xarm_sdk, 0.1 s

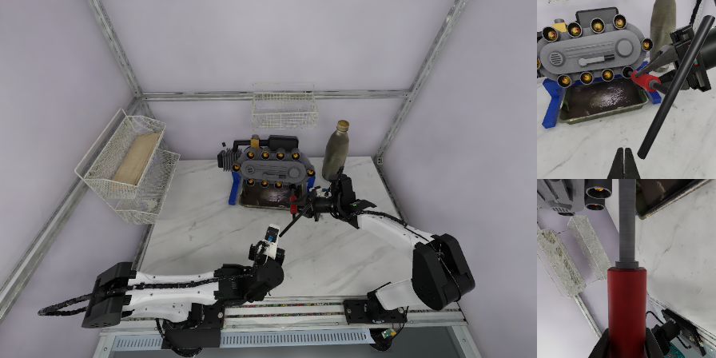R 315 -44 202, 25 88 -41, -44 -27 -86, 24. L 185 35 233, 92 -30 -24, -33 -94 -8, 0. Camera -118 58 881, 64 -1 -77, -2 -100 0
right.set_servo_cartesian([315.4, -44.2, 201.6, -115.4, 18.5, -24.3])
right.set_gripper_position(222)
left.set_servo_cartesian([185.0, 35.3, 233.4, -161.9, -75.6, -36.8])
left.set_gripper_position(0)

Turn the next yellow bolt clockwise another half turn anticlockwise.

right.set_servo_cartesian([327.0, -46.3, 196.2, -116.6, 17.5, -26.8])
right.set_gripper_position(0)
left.set_servo_cartesian([221.3, 20.2, 227.0, -174.1, -77.1, -26.1])
